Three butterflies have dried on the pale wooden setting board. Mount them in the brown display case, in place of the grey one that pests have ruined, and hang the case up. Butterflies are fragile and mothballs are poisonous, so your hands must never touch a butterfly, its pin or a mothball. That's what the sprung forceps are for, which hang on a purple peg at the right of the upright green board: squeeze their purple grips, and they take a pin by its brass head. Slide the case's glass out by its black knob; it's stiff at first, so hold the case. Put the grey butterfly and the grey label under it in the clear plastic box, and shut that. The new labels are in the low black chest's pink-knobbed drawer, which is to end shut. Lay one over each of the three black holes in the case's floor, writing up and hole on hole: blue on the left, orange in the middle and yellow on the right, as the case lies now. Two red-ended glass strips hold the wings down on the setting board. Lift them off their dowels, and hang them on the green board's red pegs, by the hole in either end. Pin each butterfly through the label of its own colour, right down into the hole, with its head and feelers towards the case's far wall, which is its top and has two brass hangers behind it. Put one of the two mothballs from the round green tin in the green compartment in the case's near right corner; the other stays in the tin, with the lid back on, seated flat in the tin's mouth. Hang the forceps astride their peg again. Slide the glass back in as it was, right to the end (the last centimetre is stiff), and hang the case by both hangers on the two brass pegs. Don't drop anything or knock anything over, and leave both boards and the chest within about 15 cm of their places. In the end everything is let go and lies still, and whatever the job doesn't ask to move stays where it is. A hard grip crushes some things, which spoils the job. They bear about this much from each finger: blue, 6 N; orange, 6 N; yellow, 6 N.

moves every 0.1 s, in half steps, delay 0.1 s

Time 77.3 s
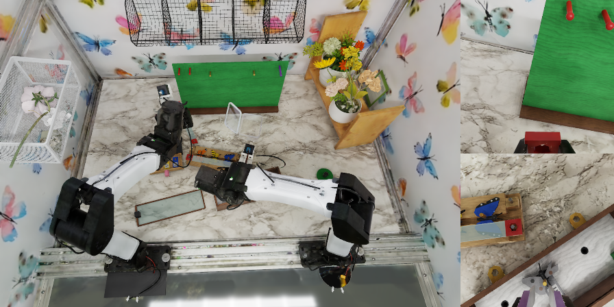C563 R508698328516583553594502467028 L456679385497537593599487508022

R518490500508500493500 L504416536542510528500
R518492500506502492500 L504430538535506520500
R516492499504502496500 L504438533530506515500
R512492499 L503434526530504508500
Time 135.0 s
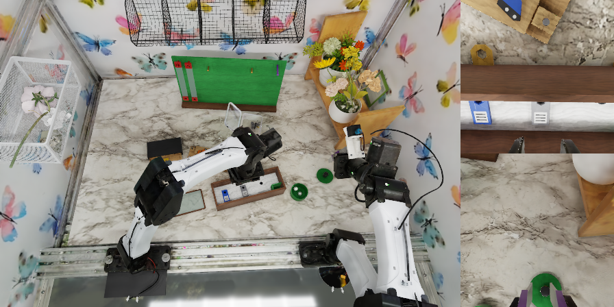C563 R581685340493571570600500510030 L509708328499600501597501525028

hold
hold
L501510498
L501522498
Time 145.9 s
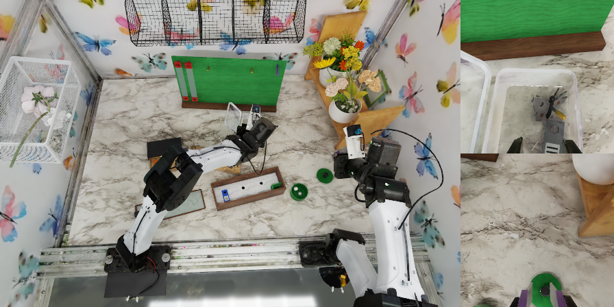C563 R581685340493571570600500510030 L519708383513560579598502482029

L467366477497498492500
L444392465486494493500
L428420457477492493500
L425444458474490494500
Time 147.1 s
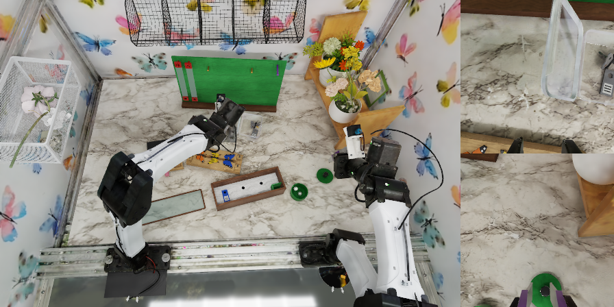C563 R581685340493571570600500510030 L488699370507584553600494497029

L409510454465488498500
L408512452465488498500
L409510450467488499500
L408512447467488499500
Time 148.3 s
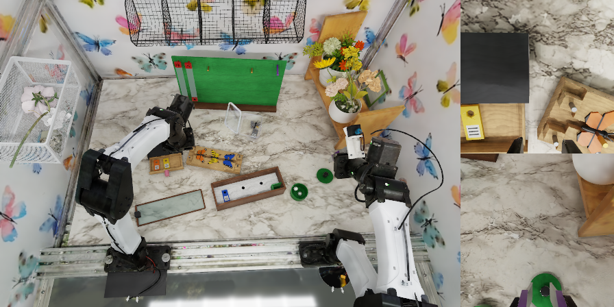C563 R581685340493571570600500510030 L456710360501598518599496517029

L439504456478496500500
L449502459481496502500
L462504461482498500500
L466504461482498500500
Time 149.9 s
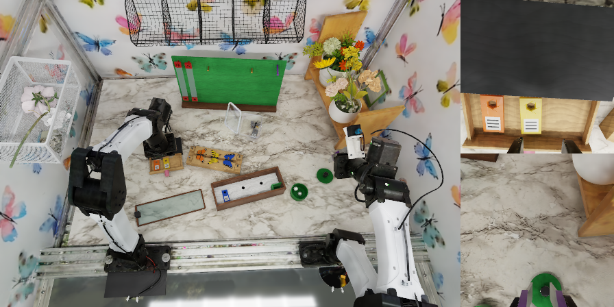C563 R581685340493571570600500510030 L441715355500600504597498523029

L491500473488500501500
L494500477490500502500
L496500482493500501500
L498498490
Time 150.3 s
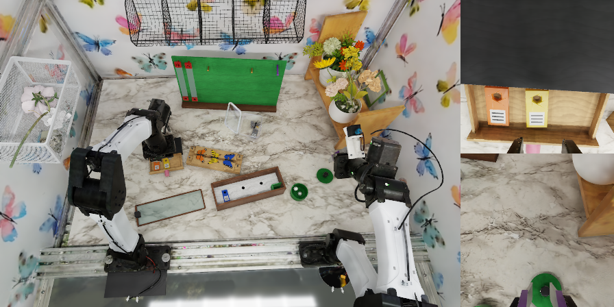C563 R581685340493571570600500510030 L440715352500600500597500523029

L500498496
hold
hold
L501498503
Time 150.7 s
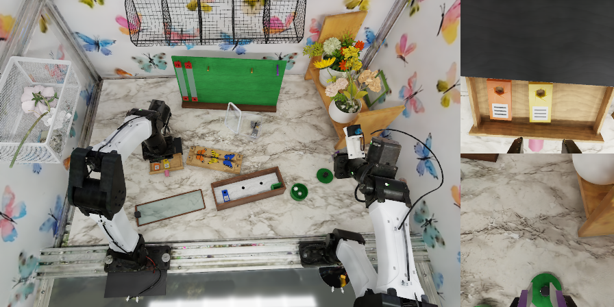C563 R581685340493571570600500510030 L440715351500600499597501523029

L501498503
L500498504
hold
L501498503
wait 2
L499510506
L498520508
L499530506
L499536506
L500536504
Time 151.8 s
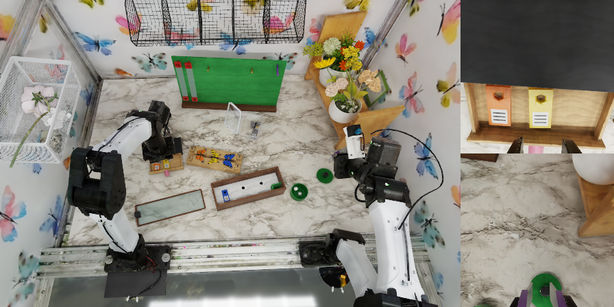C563 R581685340493571570600500510030 L440717351500600500597500523029

L500534504
L500530504
L500526504
L500526504
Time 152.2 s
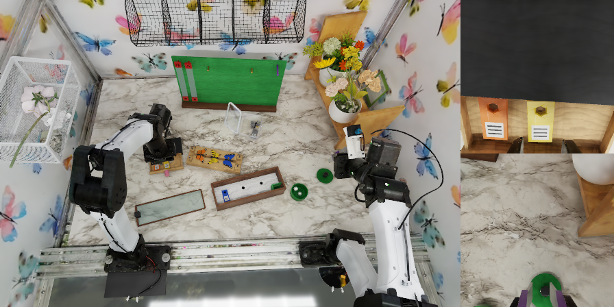C563 R581685340493571570600500510030 L440721352500600501597500523029

L499528502
L500526500
L500520500
L500516500
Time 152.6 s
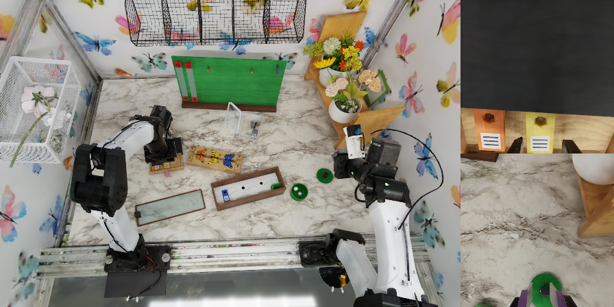C563 R581685340493571570600500510030 L440723352500600501597500523029

L500512500
L500512500
L500512500
L500512500
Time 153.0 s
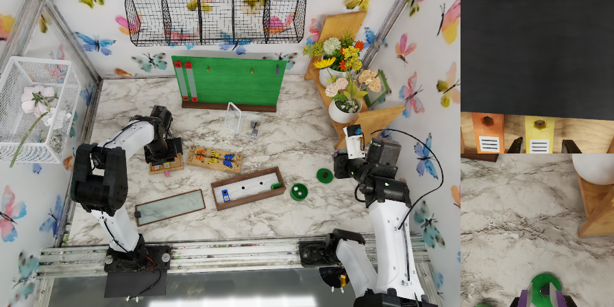C563 R581685340493571570600500510030 L440724352500600500597500523029

L500506500
hold
hold
hold
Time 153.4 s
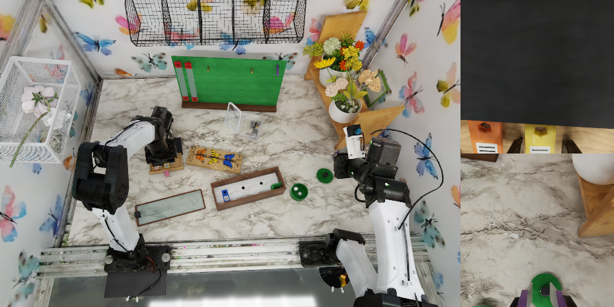C563 R581685340493571570600500510030 L440724352500600500597500523029

L500498500502500501486
L500500500502500501486
L500488500500500500492
L501478498
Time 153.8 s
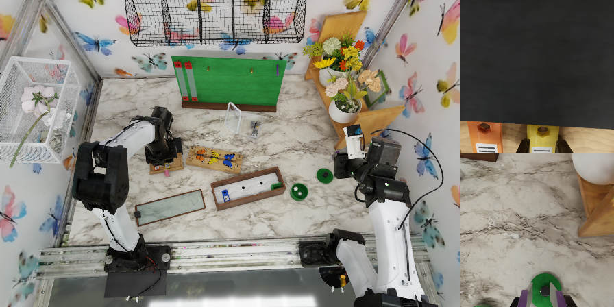C563 R581685340493571570600500510030 L440725352500600500597500523019

L500464500
L498452504
L502430505504500500506
L506412505505500498500
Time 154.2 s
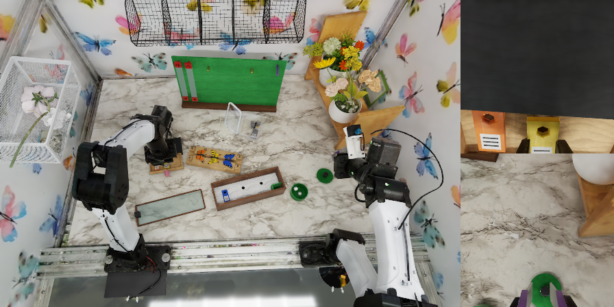C563 R581685340493571570600500510030 L440722352500600498597501523019

L523402498505502498500
L538400490505502498500
L560418479501500498500
L578434470497498501500
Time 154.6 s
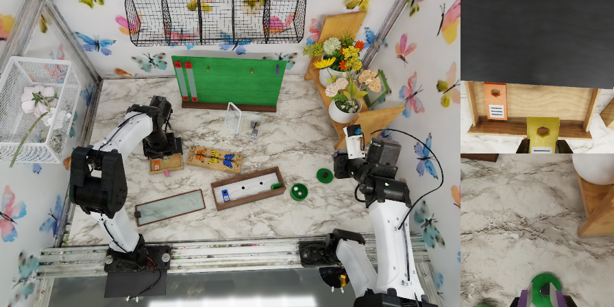C563 R581685340493571570600500510030 L444711353500600500598500521019

L575448471496496500500
L576456473495494502500
L576464473495492502500
L582470474492490503500
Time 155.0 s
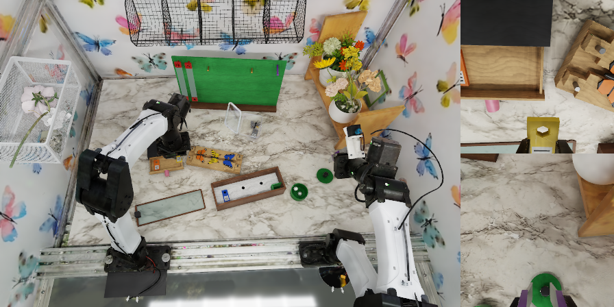C563 R581685340493571570600500510030 L457704349500600499598500519019

L585480469491490504500
L585482469491490504500
L581482467492490503500
L581480467495490502500
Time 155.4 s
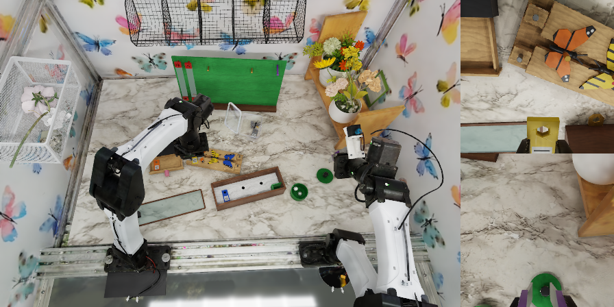C563 R581685340493571570600500510030 L472702346499600496598502518019

L583480468495490502500
L583482468496490503500
L583484468496490503500
L581486464496488503500
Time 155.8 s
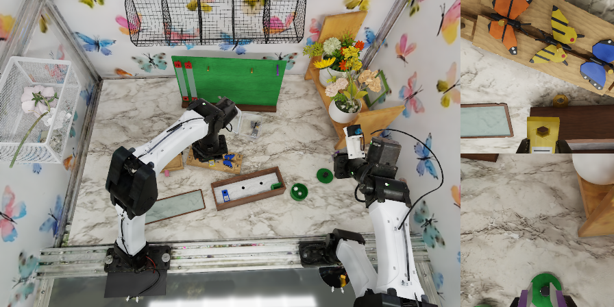C563 R581685340493571570600500510030 L486700342499600496598501518019

L581484464497488501500
L581486464499488502500
L581486464500490500500
L579488463500490500500
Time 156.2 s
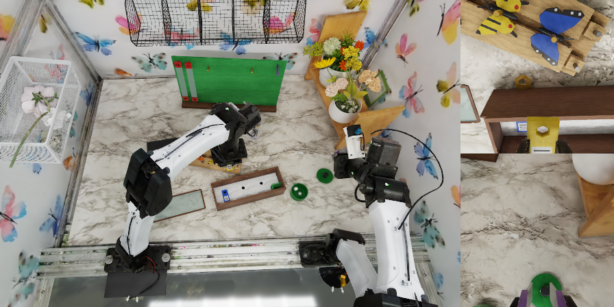C563 R581685340493571570600500510030 L503699337501600497598500519019

L579490463503490499500
L579492463503488499500
L575494466504488500500
L570502468504490500500
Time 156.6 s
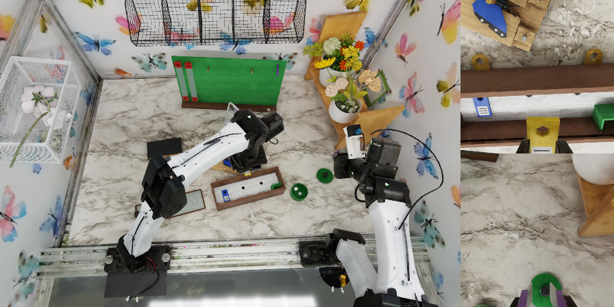C563 R581685340493571570600500510030 L515698332503600499598497520019

L556510472504490502500
L543512477503490504500
L530520486502490505500
L520522492503492508500
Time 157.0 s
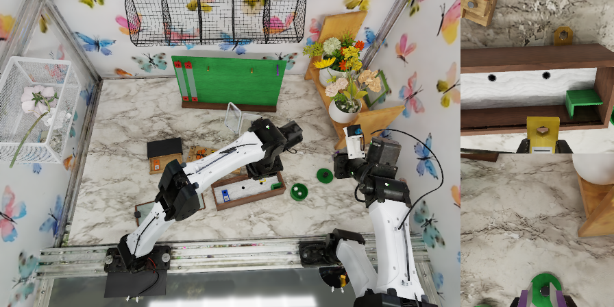C563 R581685340493571570600500510030 L525700328505600500598495521019

L511524496503492508500
L508520497503494508500
L505516498504494506500
L504508500504496504500
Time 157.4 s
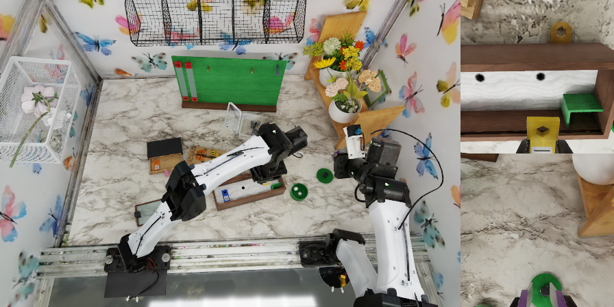C563 R581685340493571570600500510030 L526705328502600499597499523019

L503510499503496504500
L503512499
L500518500
L500522500
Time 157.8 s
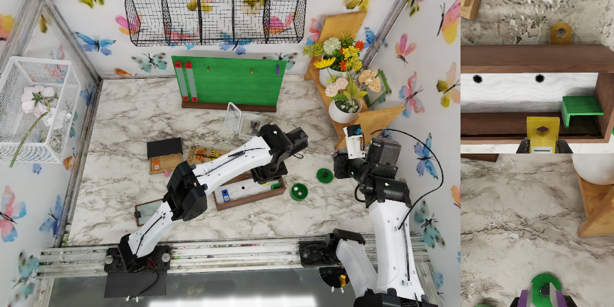C563 R581685340493571570600500510030 L526706328502600499597498523019

L498520499502498505500
L499510497
L498508499
L497508496
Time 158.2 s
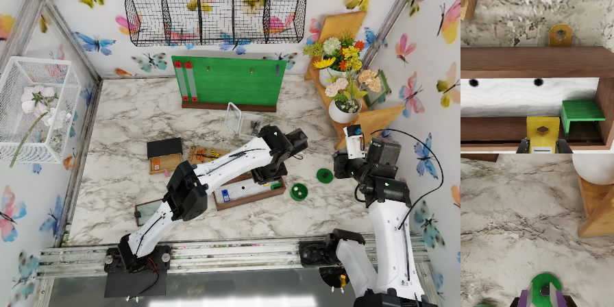C563 R581685340493571570600500510030 L527707328502600499597498523019

L497506496
L496506498
L496506498
L496506498
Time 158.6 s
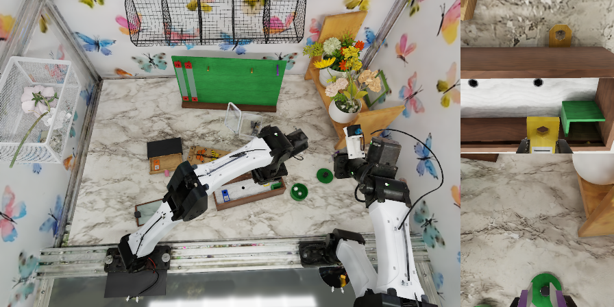C563 R581685340493571570600500510030 L527707328501600500597499524019

L496504498
hold
hold
hold
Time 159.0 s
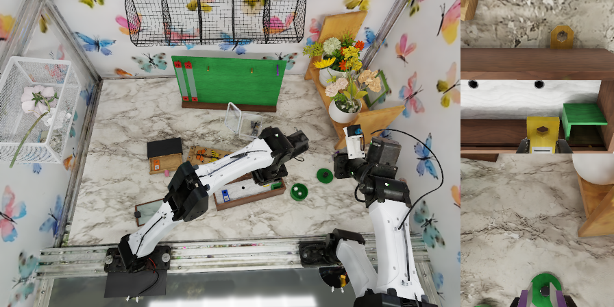C563 R581685340493571570600500510030 L527708328500600501597500524019

L498512499
L498524499
L500538500
L506534505
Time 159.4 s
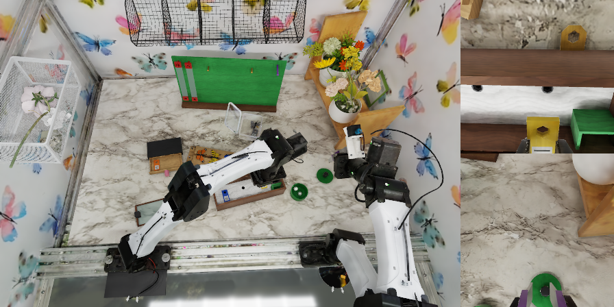C563 R581685340493571570600500510030 L524714327496600498597504524019

L512524508504498491500
L513514509505498489500
L514506507505500489500
L516492508505500489500
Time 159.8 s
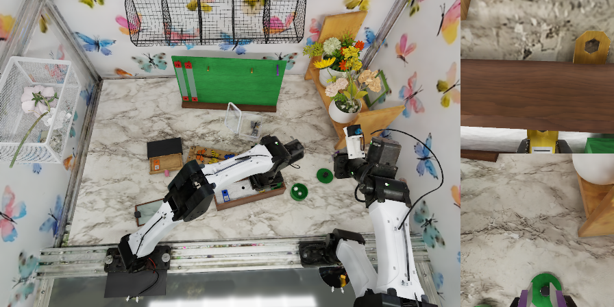C563 R581685340493571570600500510030 L524720327496600498597505525019

L516488508505500489500
L513490506504500491500
L509492504504500493500
L507494504504500493500
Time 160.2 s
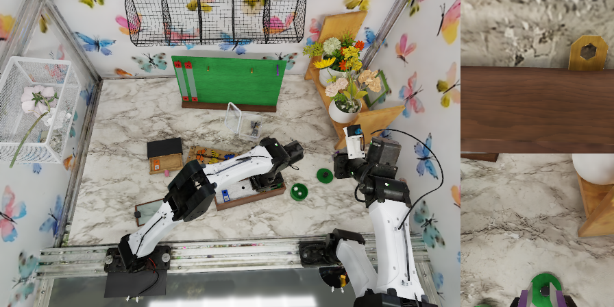C563 R581685340493571570600500510030 L525721327497600499597503525019

L507498504504500493500
L507498504504500493500
L507498504
L507498504
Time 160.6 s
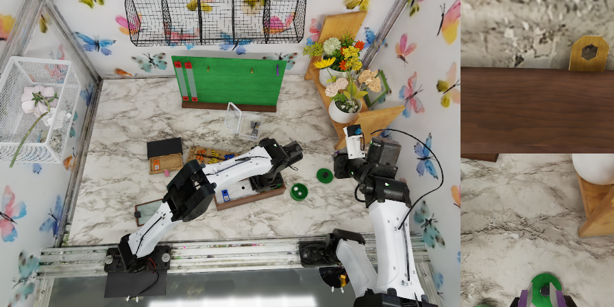C563 R581685340493571570600500510030 L525721327498600499597502525019

L507498504
L507498504
L505498503
L505498503
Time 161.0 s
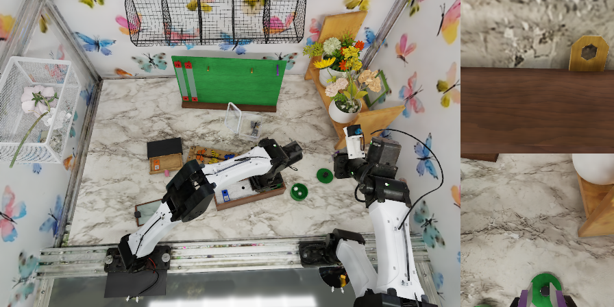C563 R581685340493571570600500510030 L525721327499600500597501525019

L505498503
L505498503
L505498503
L505498503
L505498503
L505498503
L505498503
L507498508
L510498512500500500500
L510498512
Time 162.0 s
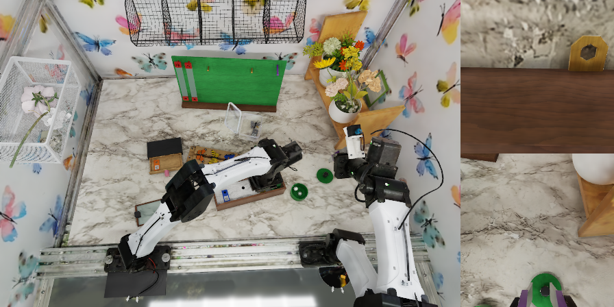C563 R581685340493571570600500510030 L526721327500600501597500525019

L506498505
L493500496497500505500
L489500495496500507500
L488502496496500507500
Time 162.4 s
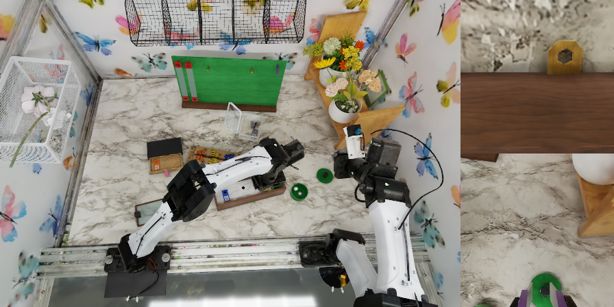C563 R581685340493571570600500510030 L528721329502600502597497525019

L488502496496500507500
L489502495496500507500
L489500495497500505500
L491500496
L493500496
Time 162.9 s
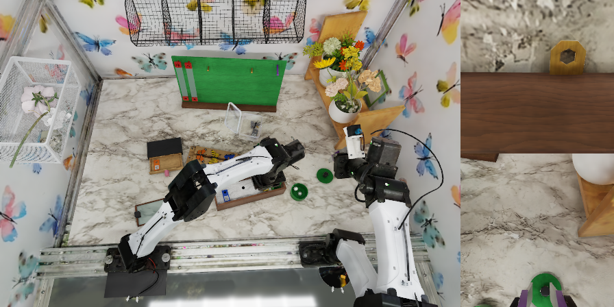C563 R581685340493571570600500510030 L527721328501600501597499525019

L495500497
hold
hold
hold
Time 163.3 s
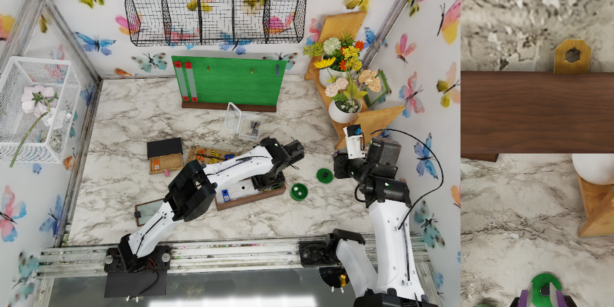C563 R581685340493571570600500510030 L527721328500600501597500525019

hold
L498500499500500500514
L498500499500500500505
L498486499
L500474500
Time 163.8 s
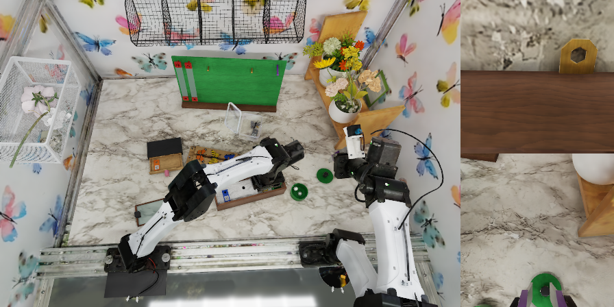C563 R581685340493571570600500510030 L527721328499600500597501525025

L502446501
L504422502
L502406501
L493408496498502499500
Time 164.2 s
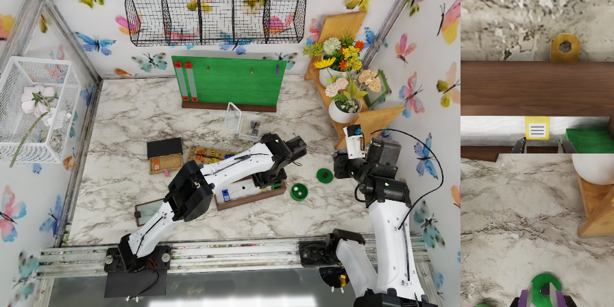C563 R581685340493571570600500510030 L528712329502600502597497525025

L470424496497502501500
L455442500495502502500
L428468509493504505500
L415466522492504503500
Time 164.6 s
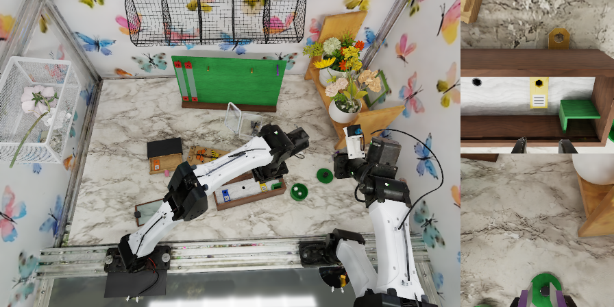C563 R581685340493571570600500510030 L524705329499600500597501525025

L434460521496506496500
L440466521496508494500
L440478517496510496500
L429488516493510496500
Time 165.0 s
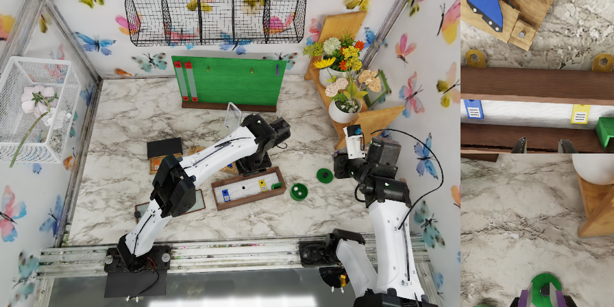C563 R581685340493571570600500510030 L509704333494600495597507524025

L423488524496508496504
L421486528496508494500
L426484528499510493500
L453480521503510490500
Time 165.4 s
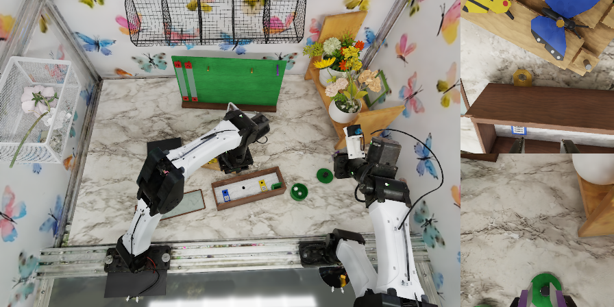C563 R581685340493571570600500510030 L495706336491599490597511523028

L452482521503510490500
L445484521503510490500
L428488524502508492500
L446484522504506491500
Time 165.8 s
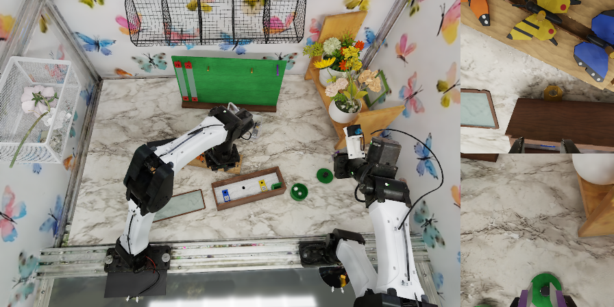C563 R581685340493571570600500510030 L486707338491599488597511521028

L446484522504506491500
L444486523507508490500
L428490522506508492500
L445486521506508492500
